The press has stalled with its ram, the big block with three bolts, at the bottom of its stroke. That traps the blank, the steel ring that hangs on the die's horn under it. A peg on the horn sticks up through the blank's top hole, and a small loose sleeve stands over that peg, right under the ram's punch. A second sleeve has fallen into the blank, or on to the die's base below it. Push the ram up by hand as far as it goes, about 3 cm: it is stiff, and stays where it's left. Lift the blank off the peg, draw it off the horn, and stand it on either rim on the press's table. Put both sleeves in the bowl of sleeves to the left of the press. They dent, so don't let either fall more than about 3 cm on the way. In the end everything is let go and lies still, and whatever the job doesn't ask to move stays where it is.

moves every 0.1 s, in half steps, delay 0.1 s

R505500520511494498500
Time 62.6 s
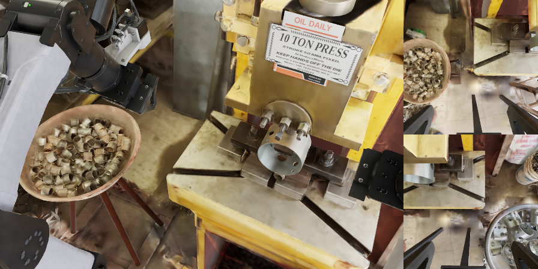C549 R572612316522588542588500453092 L468613369524588542588499453092

R508500540521486499500
R516506568536476497485
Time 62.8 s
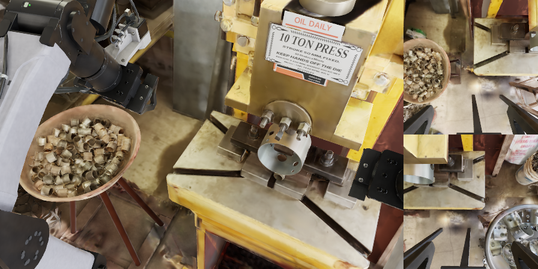C549 R573613317521587544589501454092 L468613369524588542588499453092

R523504587550466493485
R529508597563458487476
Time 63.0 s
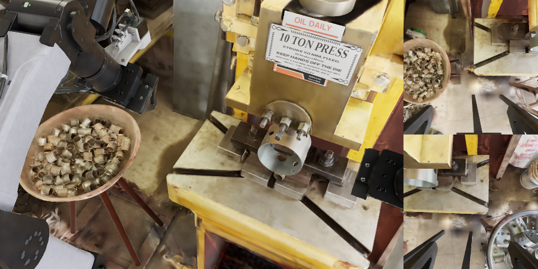C549 R574616320518586548590505457082 L468613369524588542588499453092

R530504601573450481484
R526498592579446475476
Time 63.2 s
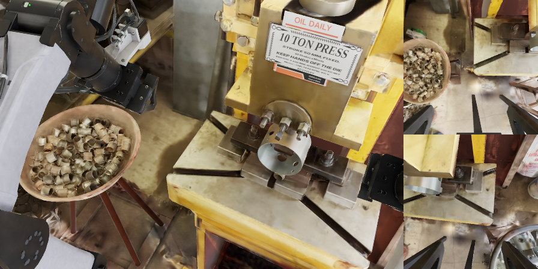C549 R577623327512578561593511466062 L468613369524588542588499453092

R524490584582444468484
R519490573582446468478
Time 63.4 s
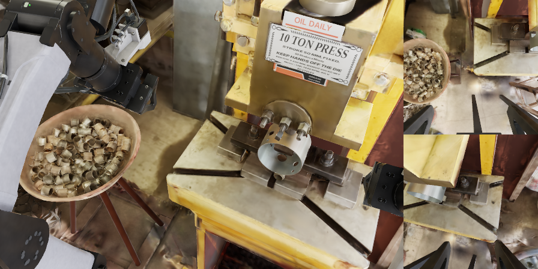C549 R579627331508571570596514474050 L468613369524588542588499453092

R513492567579446468485
R505486561577448469480
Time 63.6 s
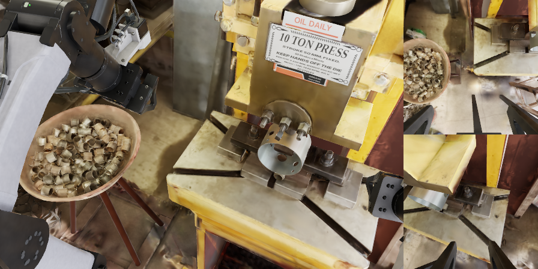C549 R581632335503559580598514486036 L468613369524588542588499453092

R500484554574448471488
R493486554569448478486 L499498503
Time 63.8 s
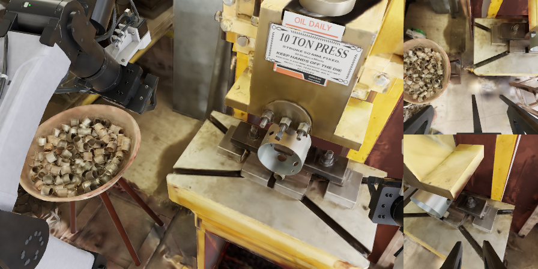C549 R582635339497546589599512497023 L468613369524588542588499453092

R489486554563448484491 L500498504502498499500
R480486559559446489491 L508500505508496497500
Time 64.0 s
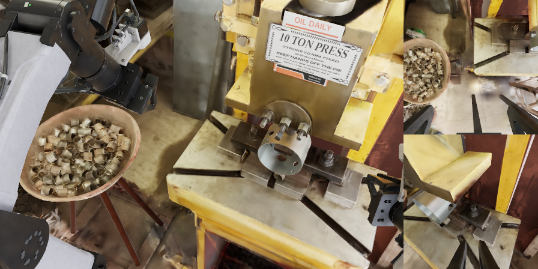C549 R582637343489534593599510509014 L468613370524588542588499453092

R471490563553442495500 L513502506514494496500
R463490563548442498500 L523504507521492492500
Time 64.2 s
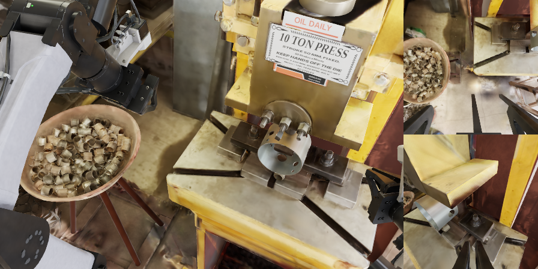C549 R583639347479523595598508520007 L469615370524588541588498453092

R454488562541442498500 L530494507529490489500
R450470559536448497496 L545494505537488484493
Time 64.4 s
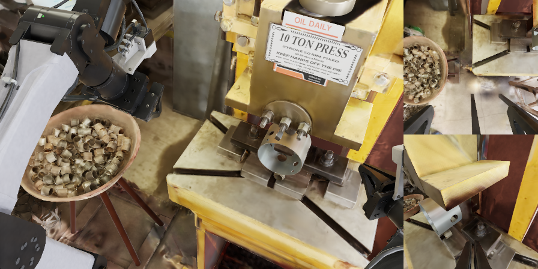C549 R581643353467514593594509532005 L471618369524588542588498453092

R452454560531456497500 L555498506541486479493
R457454545523466495500 L566508504546484476492
